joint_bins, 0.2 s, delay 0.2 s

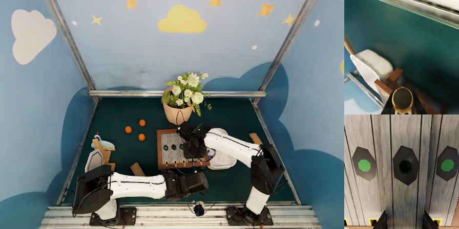R joints 46 103 82 -62 4 41, 257 -59 102, 12 2 -99, 8 -100 -1, 43. L joints -78 91 56 -20 -16 91, 122 -68 100, 38 -49 -78, -14 81 -57, 19. Camera -125 58 890, 64 -1 -77, 0 -100 2

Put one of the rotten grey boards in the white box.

128 128 129 127 128 128 0 128 128 128 128 128 128 0
